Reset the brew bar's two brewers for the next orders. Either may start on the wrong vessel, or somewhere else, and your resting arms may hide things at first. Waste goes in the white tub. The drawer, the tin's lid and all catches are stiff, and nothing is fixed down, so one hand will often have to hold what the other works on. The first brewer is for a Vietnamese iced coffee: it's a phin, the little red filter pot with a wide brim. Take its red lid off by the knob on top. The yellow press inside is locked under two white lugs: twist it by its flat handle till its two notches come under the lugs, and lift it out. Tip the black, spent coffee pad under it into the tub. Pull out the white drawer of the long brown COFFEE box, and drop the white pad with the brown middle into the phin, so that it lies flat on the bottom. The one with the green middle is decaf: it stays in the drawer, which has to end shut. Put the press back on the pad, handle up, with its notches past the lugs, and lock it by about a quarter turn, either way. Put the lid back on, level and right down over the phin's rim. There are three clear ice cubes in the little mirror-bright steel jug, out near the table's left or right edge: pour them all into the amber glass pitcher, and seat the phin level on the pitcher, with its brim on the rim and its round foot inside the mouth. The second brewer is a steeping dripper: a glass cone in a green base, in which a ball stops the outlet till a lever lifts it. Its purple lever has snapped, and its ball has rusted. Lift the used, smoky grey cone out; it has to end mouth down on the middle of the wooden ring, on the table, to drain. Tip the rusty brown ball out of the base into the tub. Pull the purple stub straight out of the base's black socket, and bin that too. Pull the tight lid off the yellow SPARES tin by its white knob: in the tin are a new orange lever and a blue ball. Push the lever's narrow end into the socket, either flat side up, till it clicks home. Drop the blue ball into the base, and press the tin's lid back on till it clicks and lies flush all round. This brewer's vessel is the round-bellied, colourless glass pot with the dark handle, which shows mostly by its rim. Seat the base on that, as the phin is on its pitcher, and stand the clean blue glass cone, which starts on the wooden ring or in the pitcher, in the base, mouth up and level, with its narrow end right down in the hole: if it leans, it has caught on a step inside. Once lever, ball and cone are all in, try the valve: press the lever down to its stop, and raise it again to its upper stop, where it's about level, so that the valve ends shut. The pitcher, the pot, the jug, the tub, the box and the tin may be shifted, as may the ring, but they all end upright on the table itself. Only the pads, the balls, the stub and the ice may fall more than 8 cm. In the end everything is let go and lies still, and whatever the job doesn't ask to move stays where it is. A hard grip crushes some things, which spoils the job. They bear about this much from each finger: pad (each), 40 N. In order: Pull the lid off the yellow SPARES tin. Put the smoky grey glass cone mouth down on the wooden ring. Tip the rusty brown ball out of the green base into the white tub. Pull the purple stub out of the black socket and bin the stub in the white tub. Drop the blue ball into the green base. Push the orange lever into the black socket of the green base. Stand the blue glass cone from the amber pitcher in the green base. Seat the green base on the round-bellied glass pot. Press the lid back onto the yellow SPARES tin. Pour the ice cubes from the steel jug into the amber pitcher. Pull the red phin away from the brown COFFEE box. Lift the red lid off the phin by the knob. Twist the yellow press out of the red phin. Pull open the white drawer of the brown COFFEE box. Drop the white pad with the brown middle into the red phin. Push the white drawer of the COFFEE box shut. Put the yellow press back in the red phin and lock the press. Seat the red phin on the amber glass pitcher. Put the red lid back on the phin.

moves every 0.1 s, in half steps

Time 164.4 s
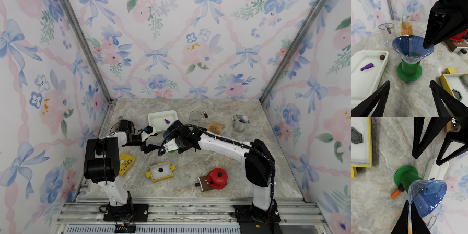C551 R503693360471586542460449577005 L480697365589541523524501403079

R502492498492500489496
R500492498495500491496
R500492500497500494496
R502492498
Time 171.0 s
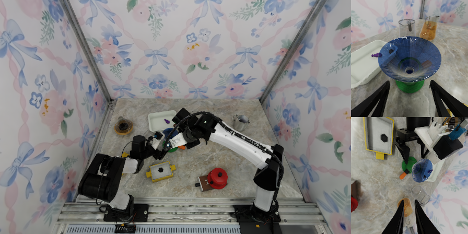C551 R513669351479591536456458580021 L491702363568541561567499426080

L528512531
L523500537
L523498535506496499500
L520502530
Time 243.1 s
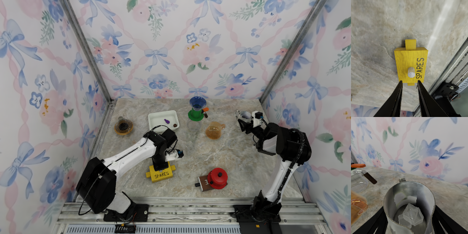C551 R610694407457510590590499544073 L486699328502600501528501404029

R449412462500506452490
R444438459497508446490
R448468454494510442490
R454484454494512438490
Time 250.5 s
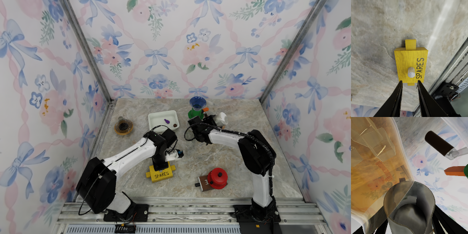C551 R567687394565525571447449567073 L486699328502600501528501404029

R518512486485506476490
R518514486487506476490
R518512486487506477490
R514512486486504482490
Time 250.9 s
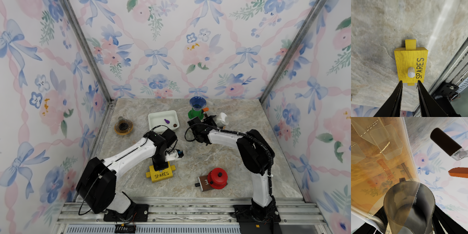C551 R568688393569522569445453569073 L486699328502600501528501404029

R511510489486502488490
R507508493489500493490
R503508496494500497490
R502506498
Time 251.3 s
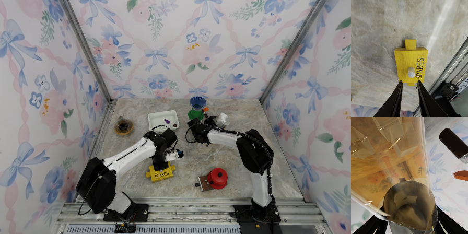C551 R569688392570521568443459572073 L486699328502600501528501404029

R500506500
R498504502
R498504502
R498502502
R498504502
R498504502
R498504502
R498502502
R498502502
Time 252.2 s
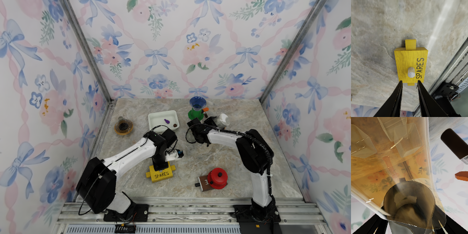C551 R569688392571521568443460572073 L486699328502600501528501404029

R496502503
R502488500504498518490
R508474499508498533490
R514464496512496547490
R517456494513496557490
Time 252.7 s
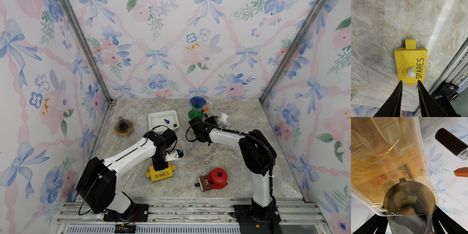C551 R570688392567529569449451571073 L486699328502600501528501404029

R521452489516498558490
R523448489519500556490
R523454489521500556490
R525462489521502554490
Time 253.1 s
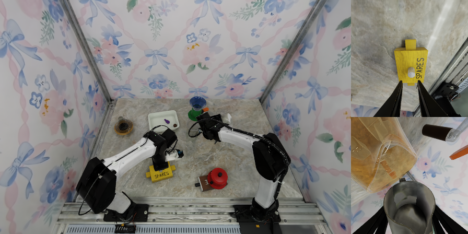C551 R573685391557543570464436568073 L486699328502600501528501404029

R521466493523502555490
R518464498528502559490
R514462498530502561490
R512458502530502561490
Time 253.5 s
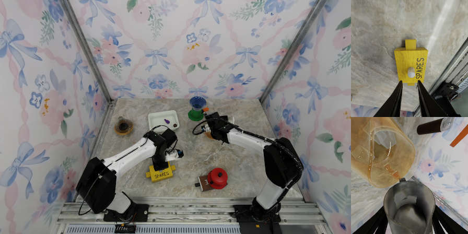C551 R577686389546553571482427566073 L486699328502600501528501404029

R509456505532502562490
R507456507532502562490
R507456505534502562490
R505454507534502562490
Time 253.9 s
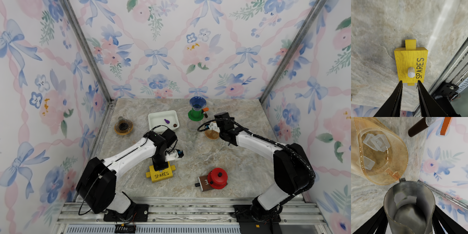C551 R580687387533560573504422562073 L486699328502600501528501404029

R505450509536502562490
R506444511537500564490
R506442513539500564490
R504442514539500564490
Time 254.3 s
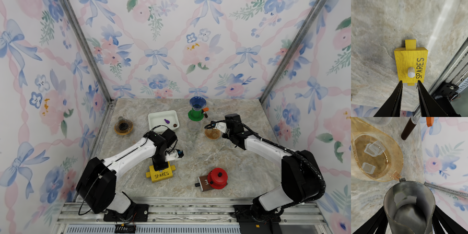C551 R584688386519562576527422557073 L486699328502600501528501404029

R500442514541500563490
R496444515541500563490
R496442517541498563490
R497438521543498563490
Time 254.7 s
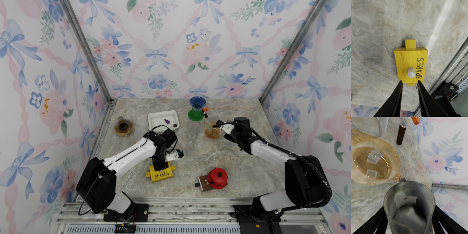C551 R586691385505561579549430552073 L486699328502600501528501404029

R508434529544498563490
R517430538546498563490
R535426552546498561490
R546428563546498559490
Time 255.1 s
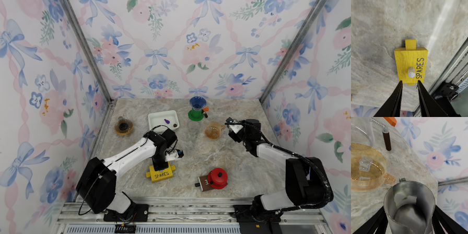C551 R593691388493554584570442542073 L486699328502600501528501404029

R531434554540494545490
R531444552538492541490
R535442554540490541490
R529440553541490535490
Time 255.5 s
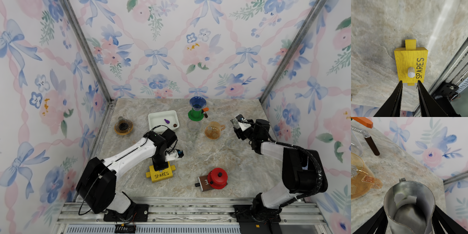C551 R602695393485548587582457538073 L486699328502600501528501404029

R544440557541494535490
R544430563545492536490
R536420562547490532490
R546426561547492532490
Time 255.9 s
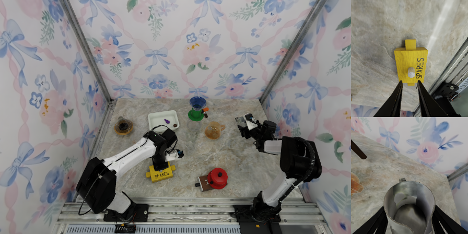C551 R611700399479540589590472533073 L486699328502600501528501404029

R548430558545492533490
R537430554544492527490
R543438549542492527490
R542440547542492527490
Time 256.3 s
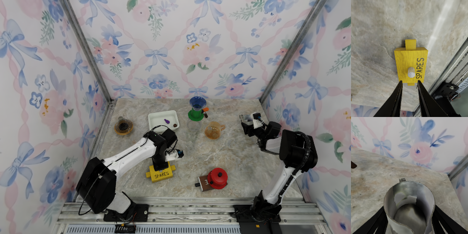C551 R619702406474530592594487530073 L486699328502600501528501404029

R545444549542492527490
R548450544540494525490
R541452537537494521490
R532452532536494515490
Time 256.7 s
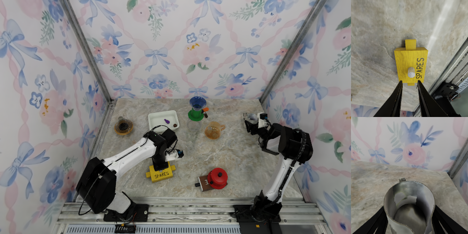C551 R628706412472519594596501529073 L486699328502600501528501404029

R519444522531494508490
R510458513527494503490
R505468509524496499490
R505472509524496497490
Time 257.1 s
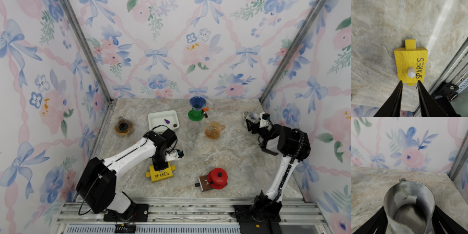C551 R629707414470511595595505530073 L486699328502600501528501404029

R505480505520498495490
R504484501516498496490
R504490499513500494490
R504494499510500497490
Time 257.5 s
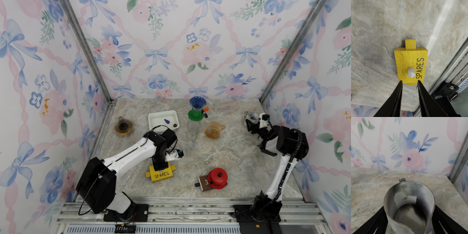C551 R629707415469507595595502531073 L486699328502600501528501404029

R504498499508500497490
R504504499506500497490
R504506499506500497490
R504506499
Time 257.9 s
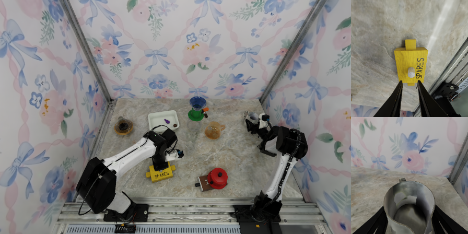C551 R629707415469505595595501531073 L486699328502600501528501404029

R504504497
R504504497
R504504497
R504504497
R504504497
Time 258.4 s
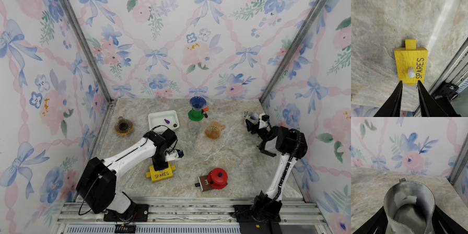C551 R629707415469505595595500531073 L486699328502600501528501404029

R504504497
R504504497
R504504497
R504506497
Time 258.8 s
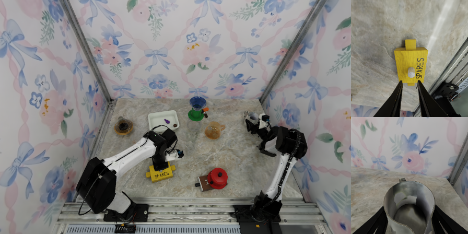C551 R629707415468504595595500532073 L486699328502600501528501404029

R504504497
R504504497
R504504497
R502504498
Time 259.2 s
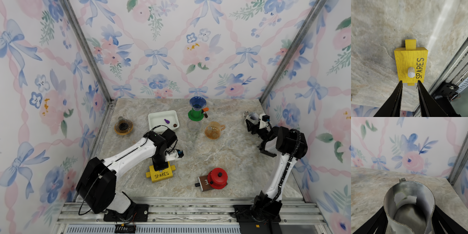C551 R630707415468504595595500532073 L486699328502600501528501404029

R500504500
R500504500
R500504500
R498504500498500500520 L523494489506496485500
R500504500498500500520 L546490480513494472500
R506492481498500500519 L567488469519490457500
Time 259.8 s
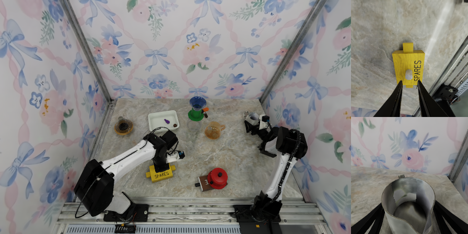C551 R630710414469507595595502531091 L489699326507600504528502404029

R508466465 L577484470522488449500
R512440454508500497500 L583486475521484445500
R514422450510498497500 L588488482521482443500
R506422469512496496500 L591488484523482443500
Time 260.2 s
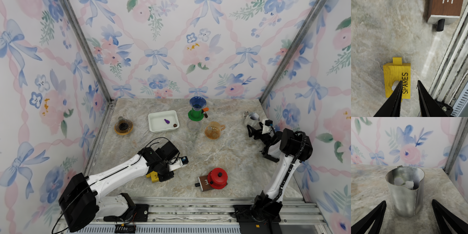C551 R634711406472511595596505528092 L499699319528595515532505405029

R497424490515494494500 L593486488524482440500
R487430506517492494500 L595482490524480436500
R485438506515492494500 L596478496526478436500
R485438506515492494500 L597474499528478434500
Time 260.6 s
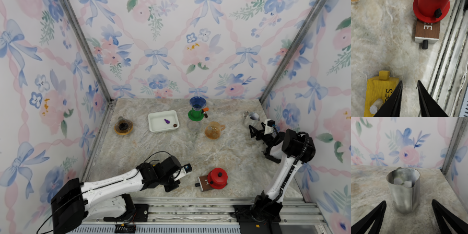C551 R635710405472510595596505528092 L510702312548585523536505407029

R487438506515494494500 L599468501529476432500
R489442506515494494500 L598462505529476432500
R489456506511496494500 L596456506527474430500
R490478503508496497500 L590452510525474432500
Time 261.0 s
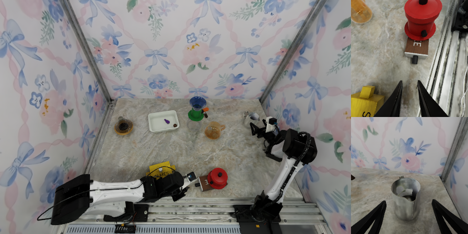C551 R634703405470506595595501530092 L520705307563570533541507409029

R492494503 L584454509523476432500
L576448510522476435500
L572444511522478437500
R502504502 L562438512519480441500
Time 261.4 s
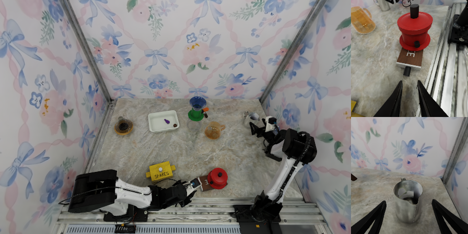C551 R633701405469504595595500531092 L529708305572555542546508412029

R502504502 L554438511515482444500
R502506502 L544440510513484448500
R502504502 L537448507512486452500
R502504502 L527450509509488461500
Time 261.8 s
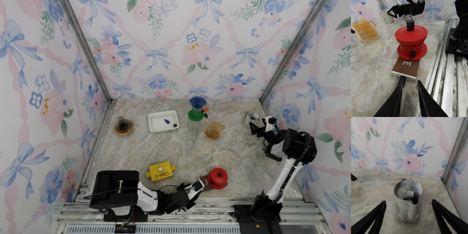C551 R633701405469504595595500531092 L535707304577543548550507414029

R502504500 L523450509507488463500
R502504502 L523450507508490465500
R502504502 L521460503506490467500
R502504502 L521464503506492469500
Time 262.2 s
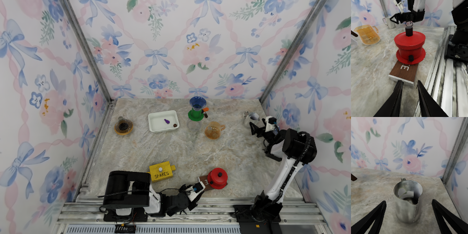C551 R633701405469504595595500531092 L537707304579536550552505415029

R502504500 L521462503506492469500
R502504500 L523460503506492467500
R502504500 L519456504506492471500
R502504502 L517452506505492473500
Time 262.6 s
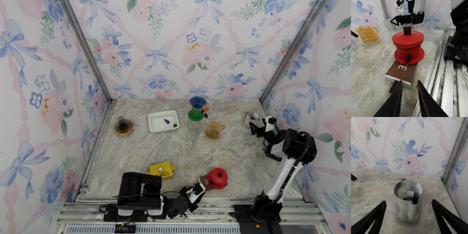C551 R633701405469504595595500531092 L538708303580531552553504416029

R502504500 L513448508503494475500
R502504500 L513454508503494477500
R500506500 L511460509504496481500
R500506500 L511462509504496481500
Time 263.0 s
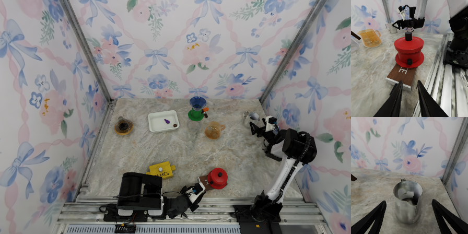C551 R633701406469504595595500531092 L539705303580527553555502416029

R500506500 L509468507502496486500
R500504500 L507478505501498490500
L503488504
L500494502
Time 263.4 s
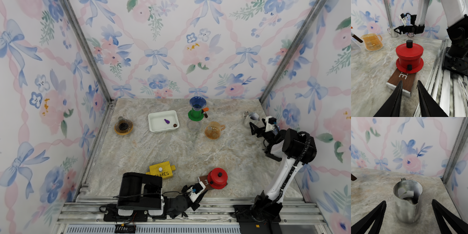C551 R633702406469505595595500531092 L540702304581522554556500417029

hold
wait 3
L515502508
L526502517
L529504518500504502500
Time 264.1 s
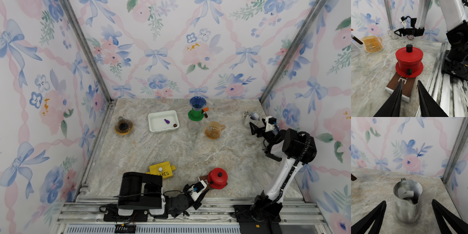C551 R633702406469505595595500531092 L543700305581520555556498417029

L527516519501504506500
L520526514501506508500
L521526509499506508500
L519520508499506506500
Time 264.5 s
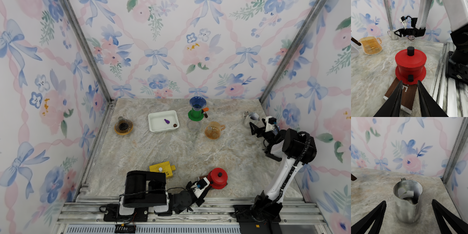C551 R633702406469505595595500531092 L546701308581520555556499417029

L517514506499504506500
L517520506499504506500
L515526506499504508500
L513528508499504510500
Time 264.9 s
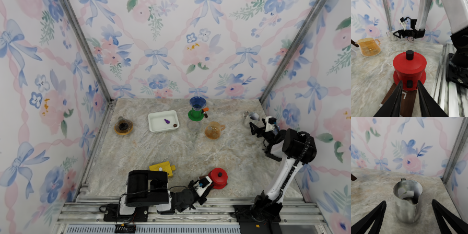C551 R633702406469505595595500531092 L549701309582519554555499417029

L509524505499502508500
L506520501499502508500
L502522500499502508500
L502522500499502508500
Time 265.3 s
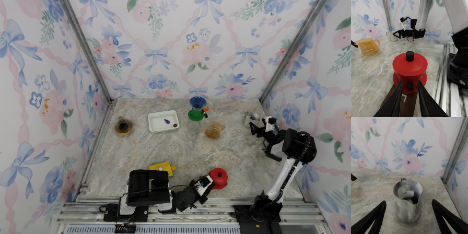C551 R633702406469505595595500531092 L550701310582519554555499417029

L502522500499502508500
L502522500499502508500
L500520500499502506500
L498512500
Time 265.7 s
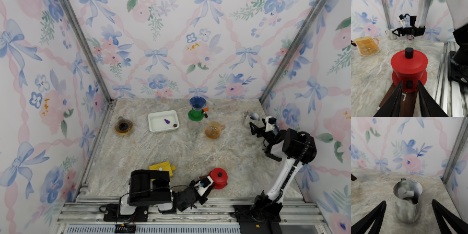C551 R633702406469505595595500531092 L550703310582521553555500416029

L500506500498502502471
L500502500498500500471
L500500500500500500487
L500500500500500500488
L500500500500500500488
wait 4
R478462487497492494500 L498470502
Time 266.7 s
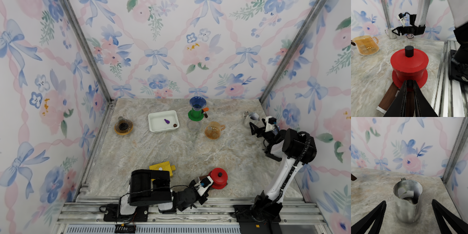C551 R633702406469505595595501531092 L550703310582522553554500416013

R454424476492484487500 L497442504500496500490
R442398469492480483493 L488438514500490500490
R437382468497476480493 L483438522499482494490
R439404468496476482495 L480448533501476492490
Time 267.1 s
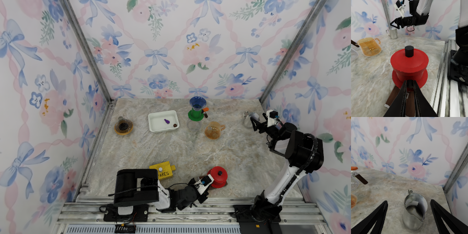C551 R627685403463508592592492538086 L548699311580526554556503417013

R456468469487482492500 L484460530501478492490
R451482466483482492495 L477458541500472488490
R443472463483478490495 L471454552502464482490
R437452462486476488500 L467452557501460480490
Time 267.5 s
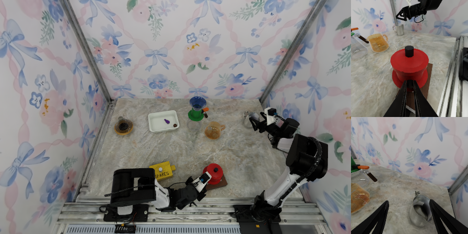C551 R621681400456517588589492546082 L544701315572530562564506423013

R426440455491472481494 L460452564503454477490
R419446454491468479494 L454454568503450479490
R428466455489470481500 L460454562503454479490
R423476452487468481494 L456460564503452479490
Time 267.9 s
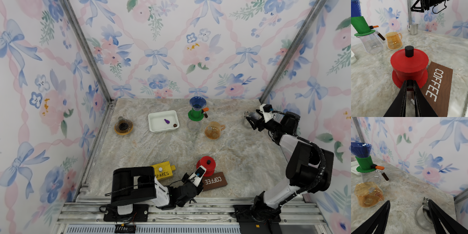C551 R611673395447525581581485557075 L538701323560529575577506436013

R421480448485466480494 L456464564505450479490
R427480449487470481500 L461468558505454479490
R420474446489468481494 L457490560506452481490
R418478440487466479494 L453514561504452483490
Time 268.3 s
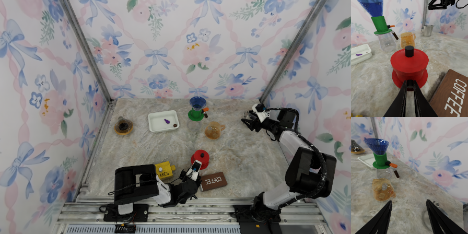C551 R600671390439535571570481569067 L532702331545527585588506452013

R431484447487472481500 L459514554504456483490
R428486445487472479494 L466514545506462481490
R428492441487472477494 L475512538509466477490
R439492447489474479500 L484506530509472475490
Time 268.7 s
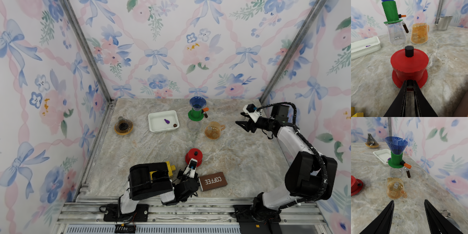C551 R588669384433545558556480580061 L527710337531528591593508465013

R434490446489472479495 L487504522509478477490
R434494442487472477495 L488506514508484481490
R441494447489476479500 L489508509506488487490
R436498444487474479494 L489508508503490492490
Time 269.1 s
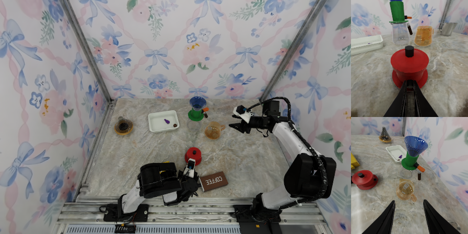C551 R577669379430555546542479588055 L527712339529523593596501470013

R438502442487474477494 L488512504501492496490
R445498449489476481500 L488512504502494498490
R440504445489474479495 L486510504
R440512445485474478495 L486510502
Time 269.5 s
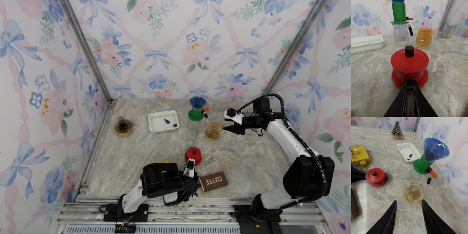C551 R566669373431564534527479594048 L527712339528521594596498471013

R447514450485478480500 L488510502
R445522451485476478500 L488510502
R445534449483476476500 L486510502
R452530454483478478500 L488510502
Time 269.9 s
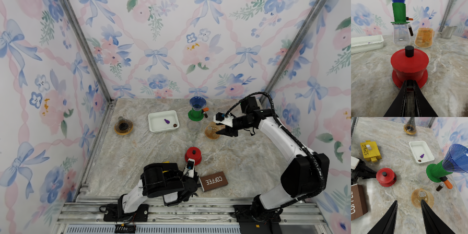C551 R555671367434572521511481598047 L527712339528521594596498472013

R449534452483476478493 L488510500499496504490
R450538454483476478493 L488510500499496506490
R454538456485478480500 L488510500499496506490
R454548454485478480500 L488510500499498506490
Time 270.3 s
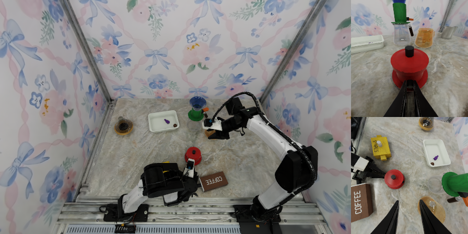C551 R545677361440579508496487599041 L527712339528520594596498472013

R456554457485480480500 L490510499499498506490
R457554461487480479500 L492510499
R470540470490484485500 L492510499
R480534472492488487500 L492508499
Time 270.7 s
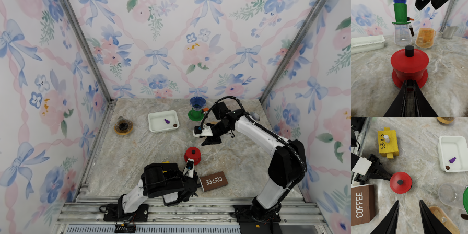C551 R538684356446584498485492599041 L527712339527520594596498473013

R485528478492490489500 L494508499
R483528476492488489500 L496508499
R483528476491488489500 L496508499
R487524479493490491500 L496508499
